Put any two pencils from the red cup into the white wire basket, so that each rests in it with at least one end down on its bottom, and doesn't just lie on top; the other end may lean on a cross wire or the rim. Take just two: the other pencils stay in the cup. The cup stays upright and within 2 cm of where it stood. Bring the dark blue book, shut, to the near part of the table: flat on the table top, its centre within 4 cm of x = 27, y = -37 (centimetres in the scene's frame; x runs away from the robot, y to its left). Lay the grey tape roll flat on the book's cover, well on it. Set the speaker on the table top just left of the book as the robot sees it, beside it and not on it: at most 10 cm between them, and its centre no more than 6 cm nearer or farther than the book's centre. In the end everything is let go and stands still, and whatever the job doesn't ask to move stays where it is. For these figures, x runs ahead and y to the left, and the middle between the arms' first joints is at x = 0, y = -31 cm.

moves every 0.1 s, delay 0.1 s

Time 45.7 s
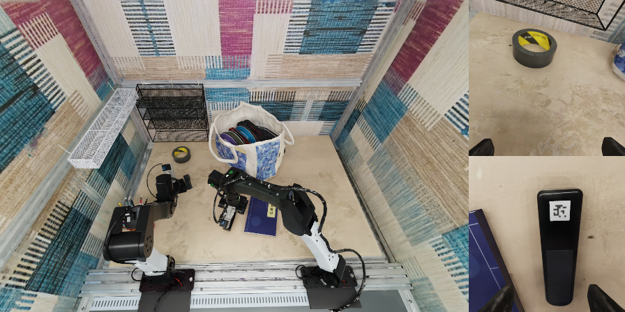C550 R501708345504600499407504535067 L433700386501548588596475513092

R538476501503515504500 L495509507490486490495
R535483501503515504500 L493510506489486490495
R539488498502516503500 L494510506489485489500
R526489500503512504500 L495509504491488492500
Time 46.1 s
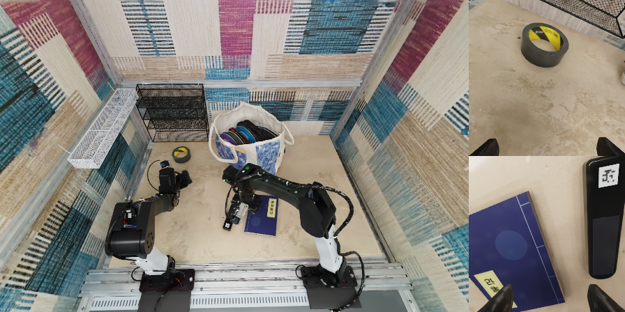C550 R515703345505600498412505548067 L432701390496555583591467526086

R526487501503512504500 L496509503491488492500
R528488501504512504500 L496510503490488492500
R538489499503514503500 L496508506490487491500
R527489500503511504500 L496507504492490493500
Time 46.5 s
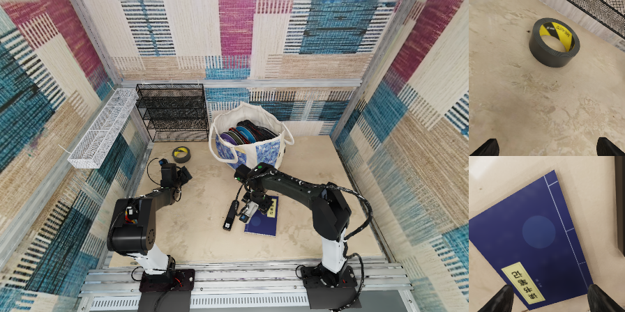C550 R526701345505600497419506558067 L431702392492561579584462538085

R527488500503512504500 L496508503492489493492
R529490499503512503500 L496509503490488492492
R539491497502514502500 L496508506490486491495
R543489498503515503500 L496507507490486490495
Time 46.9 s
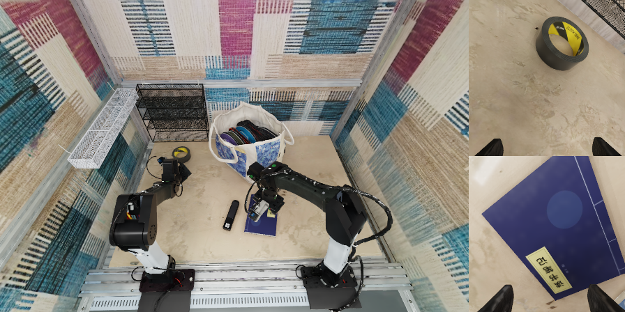C550 R537700344505600497426506567067 L431702395490566575577458548078

R543489498503515503500 L496508504489485490495
R542491497503515502500 L495510503488485490500
R541492497502514502500 L495510502487485490495
R542493496502514501500 L496511502487485490495
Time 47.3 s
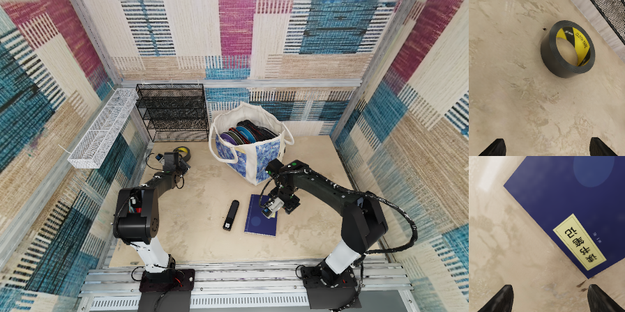C550 R552697345503600497438504578067 L430701399488571569566454559073

R542493495502513501500 L495511501487485490500
R543493494501513501500 L495512500487485490500
R544493493501512501500 L495511500487485490500
R543493493501512500500 L495511500487485490500
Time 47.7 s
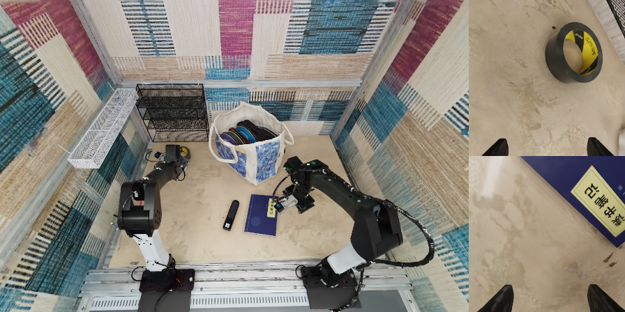C550 R566695345502600498452503588067 L430701403488578562553452570069

R542494492501511500500 L496511500487485490492
R542494493501511500500 L495511499486485490492
R542495493501511500500 L495512497486485490495
R542495493501512500500 L494512498485483488495
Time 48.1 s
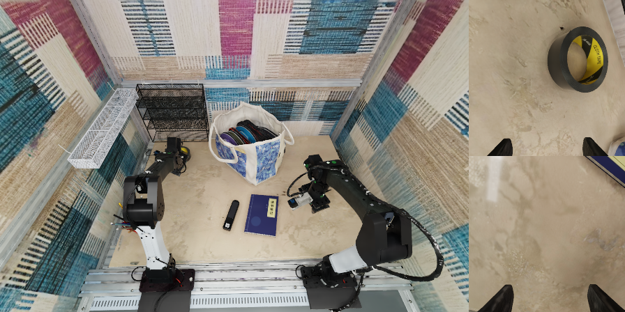C550 R581694345501600498467503594067 L430701407489583554539453579062

R540495493501512500500 L493512497484483487495
R530496493501509500500 L493512495485485489500
R521496494501506499500 L494513494484484488500
R515496495502504499500 L495513494482483487500
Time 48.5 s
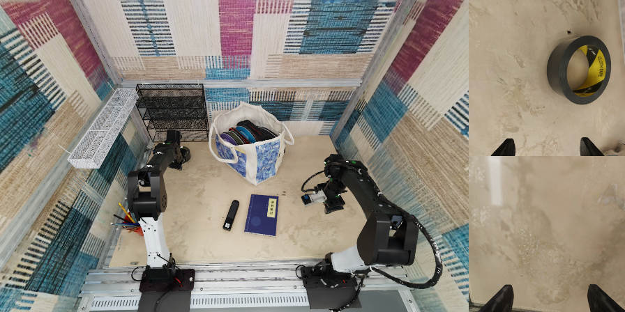C550 R594693344500600497481503598067 L429701411491588546523457587057

R509496496502503499500 L494512500483482486492
R506496497 L493512499483482486492
R501496497 L494514490484486489500
R501496497 L495514488486490492500
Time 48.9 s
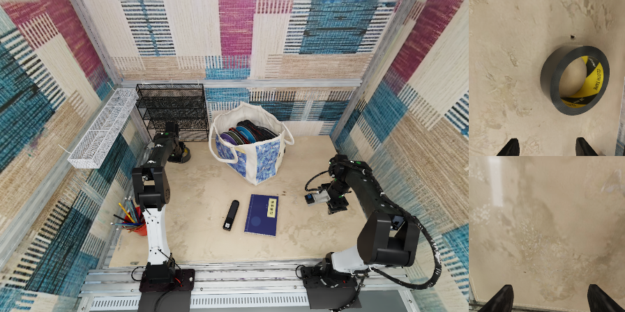C550 R596693344500600497485503599067 L428700417495592539505461592050

R500496497 L497513486488493494500
R500496497 L496511492491494496500
R500496497 L495510494492494496500
R501496497 L494511493492495497500
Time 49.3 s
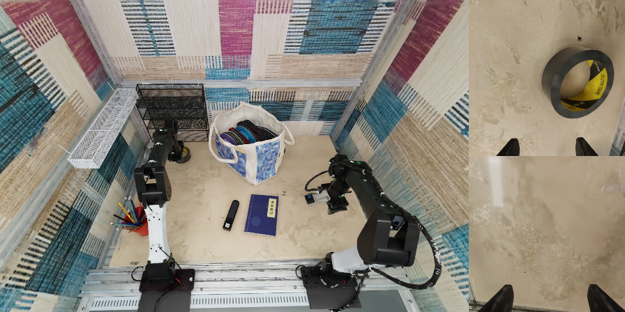C550 R596693344500600497485503599067 L428700418498594535497465594050

R501496497 L494511493493496498500
R500497497 L494511494494496498500
R500498497 L494510495494497499500
R501498497 L495510494494497499500
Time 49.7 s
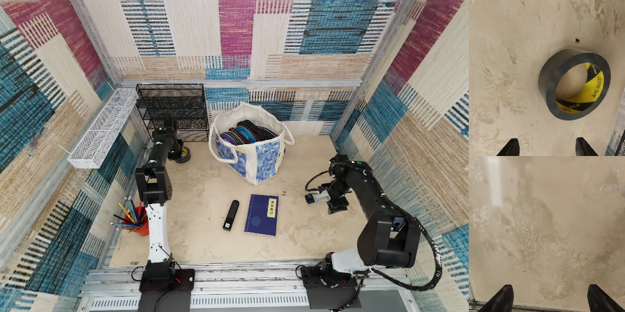C550 R596692344500600498485502599067 L428700420499594534495466594050

R501498497 L495511492494498499500
R501498497 L495512489493498499500
R500498497 L495512489494498499500
R500498497 L495512489494498499500
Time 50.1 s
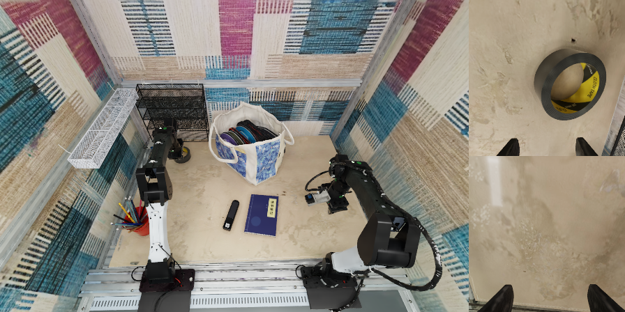C550 R596692344500600498485502599067 L427700421499594535494465594050

R500498497 L495512490494498499500
R501500497 L495511490494498499500
R501500497 L495510490494498499500
R500500498 L495510490494498499500
R500500498 L495510490494498499500
R501500498 L495510490494498499500
R501500498 L495510490494498500500
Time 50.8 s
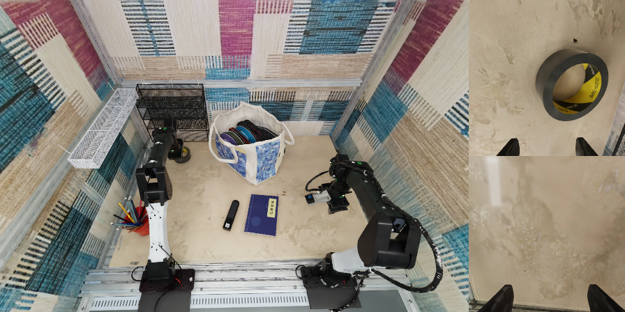C550 R596692344500600499485501599067 L427700420499594534494466594050

R501500498 L496509492495498500500
R500500498 L497508495496499500500
R500500498 L498506496
R500500498 L499505497
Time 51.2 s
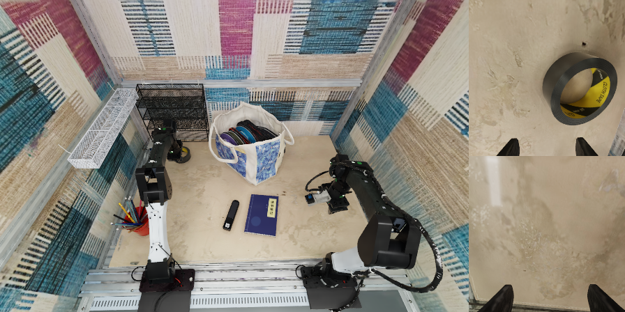C550 R597692344501600499485501599067 L427701419499595531493469595050

R500500498 L499504497
R500500498 L499504497
R500500498 L499504497
R500501498 L498504497
